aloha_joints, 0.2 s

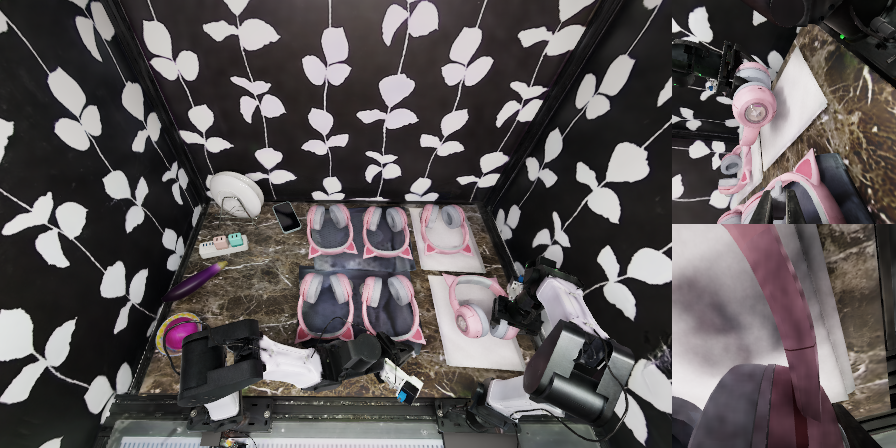R joints -28 83 55 -61 2 -6, 203 -420 90, 0 -4 -100, -38 -92 3, 57. L joints -75 97 38 38 -3 67, 122 -131 129, 28 -89 -36, -46 21 -86, 10. Camera -109 58 897, 64 -1 -77, 0 -100 2
[-1.312, 1.687, 0.661, 0.656, -0.061, 1.171, 0.11, -0.489, 1.444, 0.954, -1.072, 0.037, -0.106, 0.63]

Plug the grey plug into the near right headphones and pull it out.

[-1.291, 1.502, 0.596, 0.384, -0.059, 1.075, 0.00, -0.515, 1.468, 0.896, -1.005, 0.057, -0.193, 0.18]
